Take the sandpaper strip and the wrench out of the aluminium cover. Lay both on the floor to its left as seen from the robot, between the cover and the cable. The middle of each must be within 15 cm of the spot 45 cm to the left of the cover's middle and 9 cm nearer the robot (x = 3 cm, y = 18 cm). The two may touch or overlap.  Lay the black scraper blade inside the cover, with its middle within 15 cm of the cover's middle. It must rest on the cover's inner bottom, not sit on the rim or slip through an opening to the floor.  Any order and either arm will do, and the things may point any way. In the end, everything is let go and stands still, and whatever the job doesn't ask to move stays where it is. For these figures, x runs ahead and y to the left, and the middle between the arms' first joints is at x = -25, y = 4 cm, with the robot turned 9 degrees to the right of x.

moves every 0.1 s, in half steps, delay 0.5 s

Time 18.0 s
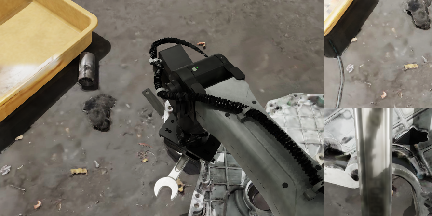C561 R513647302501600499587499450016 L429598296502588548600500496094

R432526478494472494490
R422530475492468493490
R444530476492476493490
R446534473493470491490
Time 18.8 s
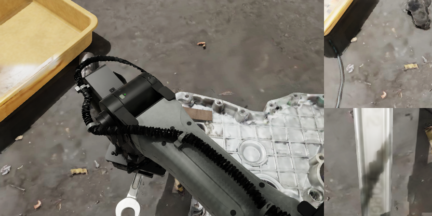C561 R490646295498600502597502476016 L429598296502588548600500496094

R461586487494492494490
R475602492495496492490
R487604495495500492490
R496598495496500495490
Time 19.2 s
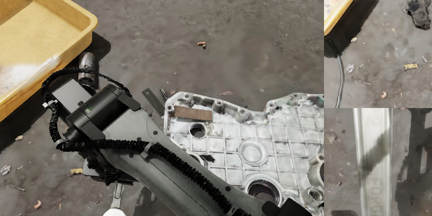C561 R480648291499600501600501493016 L429598296502588548600500496094

R497586498
R496578500
R496564500
R497562498496502495490
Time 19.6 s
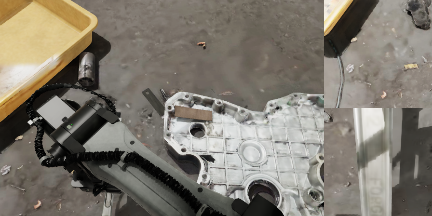C561 R476657289500600500600500497016 L429598296502588548600500496094

R500562496495502492490
R502564492495502492490
R506566490495502492490
R506566490495502492490
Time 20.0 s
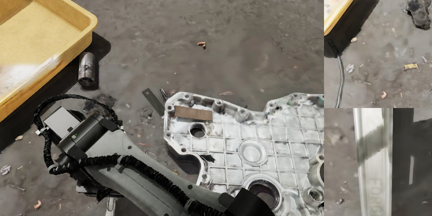C561 R476662289499600501600501497016 L429598296502588548600500496094

R505564491495502492490
R502556492495502492535
R505552491495502492535
R506548490495502492523
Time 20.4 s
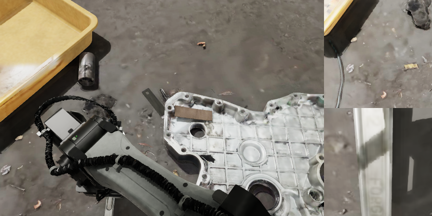C561 R475665290498600501600502497016 L429598296502588548600500496094

R507548488493502491500
R510550487493502491500
R510550487493502491500
R510546487493502491500
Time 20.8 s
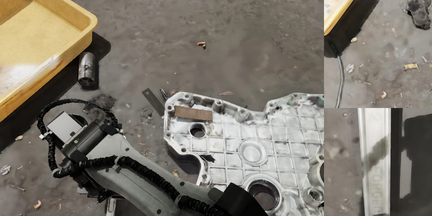C561 R475667290498600502600502497049 L429598296502588548600500496094

R506532490495500492500
R502514497
hold
hold
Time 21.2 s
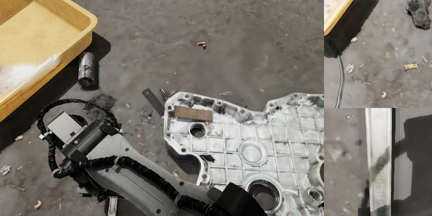C561 R475668290498600502600502497050 L429598296502588548600500496094

hold
hold
hold
hold
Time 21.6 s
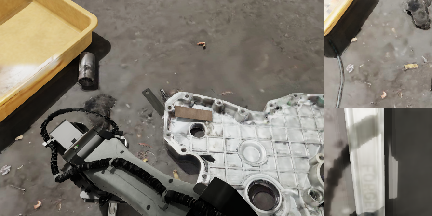C561 R476673288501600499600499497050 L429598296502588548600500496094

hold
R502466501500496500500
R502432501500490500500
R509398508500480500500
R518370517502472501500
R532382521502464501500
R544398524500458500500
R557420529500452500500
R556432535500446500500
R558442539502442501500
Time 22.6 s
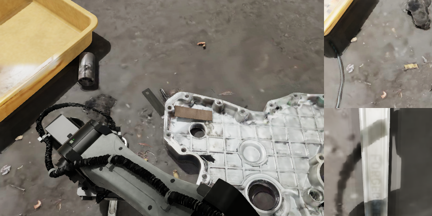C561 R474666290502600499600499502050 L429598296502588548600500496094

R555444544504438505500
R558452551504438505500
R559452553504436505500
R558452555506436506500
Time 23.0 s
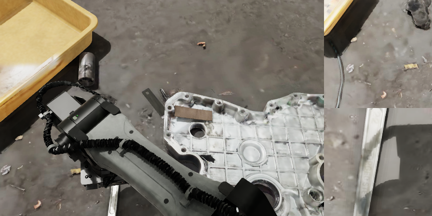C561 R479659294503600498598498518050 L429598296502588548600500496094

R556458554504436505500
R557466552502436504500
R557468552502436504500
R557478552501436503500
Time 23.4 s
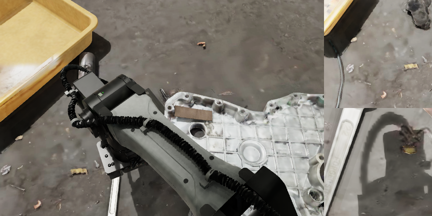C561 R489657302503600497590498545050 L429598296502588548600500496094

R559486549500436500500
R558492548498436499500
R558494548497434498500
R557492550498436499500
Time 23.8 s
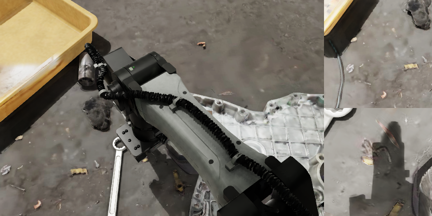C561 R496653310502600499577499564050 L429598296502588548600500496094

R559492549497436501500
R558496544497438501500
R554498539498444499500
R542500527498452499500
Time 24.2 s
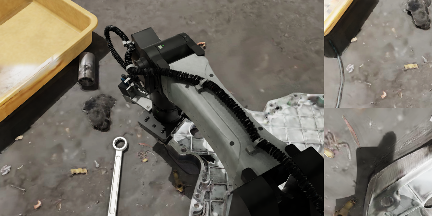C561 R505652319501600501557499582050 L429598296502588548600500496094

R534500520500460500500
R529500517501468503500
R527500518501474503500
R524500519502480504500
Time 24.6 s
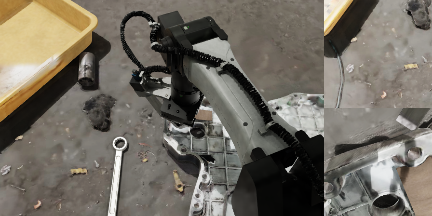C561 R514653329501600502531498595050 L429598296502588548600500496094

R519502518502482504500
R516502521505484503500
R516504521505486503500
R517506522505486503500
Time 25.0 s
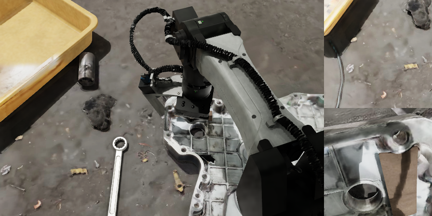C561 R518653331502600502518498598050 L429598296502588548600500496094

R515506518502488504500
R512506512502492504500
R507506509501494503500
R505506508501494503500
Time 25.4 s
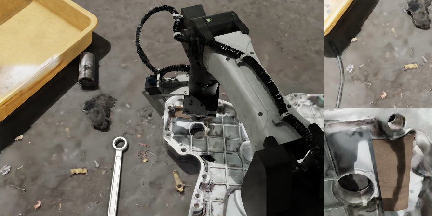C561 R521654332501600503511497599050 L429598296502588548600500496094

R504506505
R504504505
R504506505
R503506502
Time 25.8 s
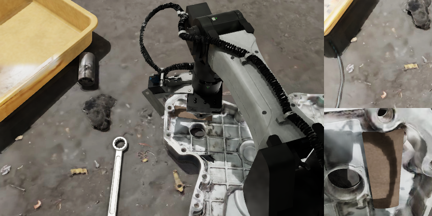C561 R522654334501600505508495600050 L429598296502588548600500496094

R502504501
R498504499
R497502498
hold
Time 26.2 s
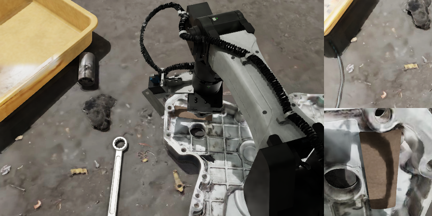C561 R523654335501600505506495600050 L429598296502588548600500496094

hold
hold
hold
R498524499495498501500
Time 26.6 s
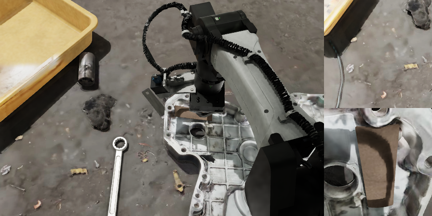C561 R523654335501600505505495600050 L429598296502588548600500496094

R498542499491494499500
R498548499491494499500
R498544499493494500500
R498532503495494501500
R498522508
R497520510
R497512510
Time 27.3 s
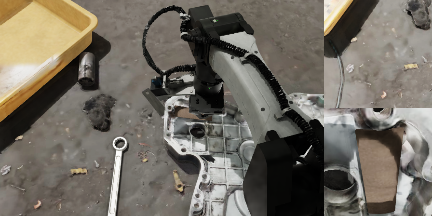C561 R523660335502600502504498600050 L429598296502588548600500496094

R498508508
R499508506
R499510502
R499510502
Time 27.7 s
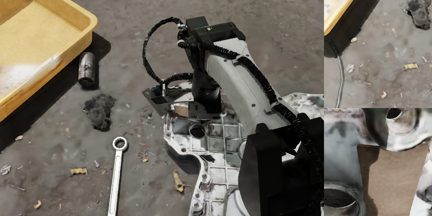C561 R524665335503600498501502600050 L429598296502588548600500496094

R500514500
R500514500
R500514500
R500510500
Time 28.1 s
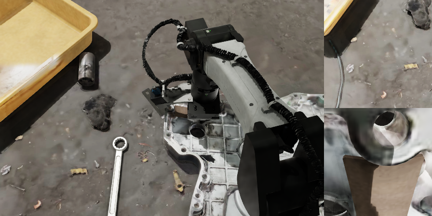C561 R523667336502600499501500600050 L429598296502588548600500496094

R499508502
R499508502
R499508502
R500508500
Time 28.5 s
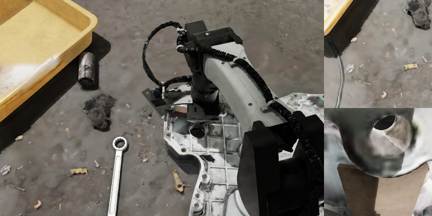C561 R523668336502600499501501600050 L429598296502588548600500496094

R500508500
R499508502
R499508502
R500508500
R500508500
R500508500
R500508500
R500508500
R500506500
R500504500
R500504500501500503470
R499504502501500503470
R499504497499500502484
R499504497500500500492
R499504497500500500492
R499504497500500500492
R499486497
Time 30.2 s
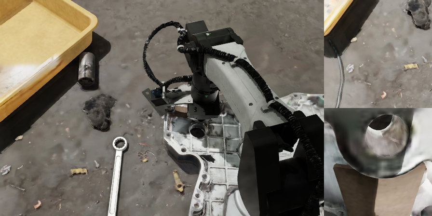C561 R523668336502600500501500600028 L429598296502588548600500496094

R499466497
R500444493
R502420489
R501400482502500501490
R504388474503500502490
R505406473
R503416476
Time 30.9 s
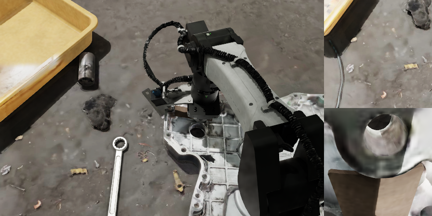C561 R523667336502600500501500600028 L429598296502588548600500496094

R501424487507500504490
R498430492508500502490
R499432495510500503490
R499434495510500503490
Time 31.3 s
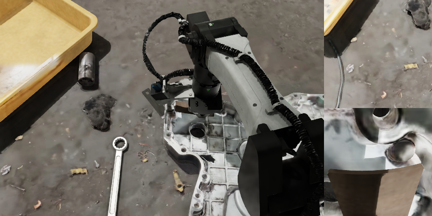C561 R524662335502600499501501600028 L429598296502588548600500496094

R499442495508500502490
R498458496505500503490
R497480498
R498502496
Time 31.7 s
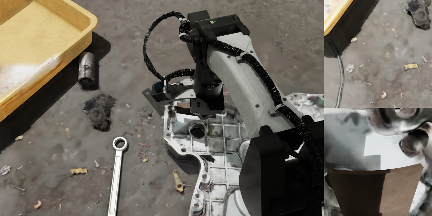C561 R524659334502600497501503600028 L429598296502588548600500496094

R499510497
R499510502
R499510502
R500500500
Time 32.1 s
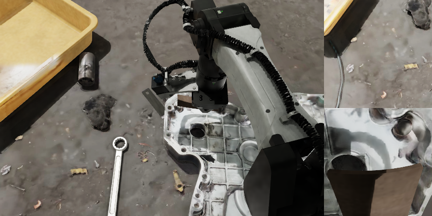C561 R524650334501600502501498600019 L429598296502588548600500496094

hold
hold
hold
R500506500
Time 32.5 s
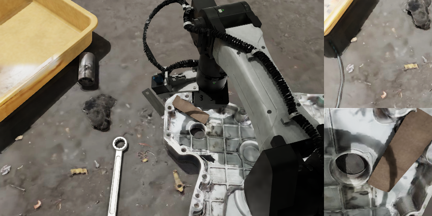C561 R524650333501600501501499600018 L429598296502588548600500496094

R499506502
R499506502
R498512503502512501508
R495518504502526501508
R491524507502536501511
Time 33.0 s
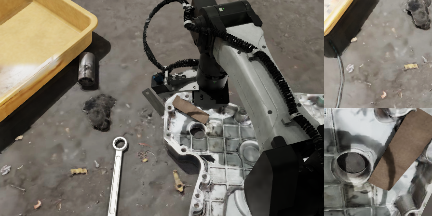C561 R524649333501600501501499600018 L429598296502588548600500496094

R489526510503544502507
R490528513505548503510
R490530513505548503507
R490524513505538503500
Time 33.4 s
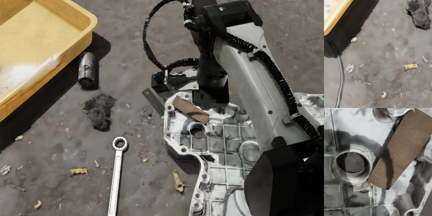C561 R524649333501600502502498600023 L429598296502588548600500496094

R489520514505538503507
R486522515505540503506
R488522512506532501500
R489522510504522500500
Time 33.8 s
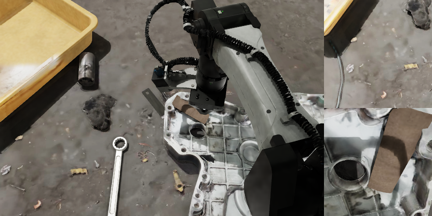C561 R524652333501600501521498598036 L429598296502588548600500496094

R490520506503512499500
R489514507504508500500
R490514506504506500500
R490514506
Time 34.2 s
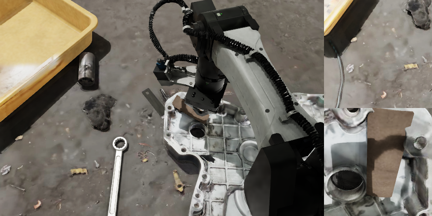C561 R524653334500600503537497593044 L429598296502588548600500496094

R492510505
R494502506
R500500504
hold
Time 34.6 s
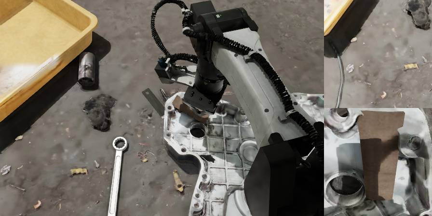C561 R523654335500600503543497590044 L429598296502588548600500496094

R503496499
R503494499
R503494499
R503494499
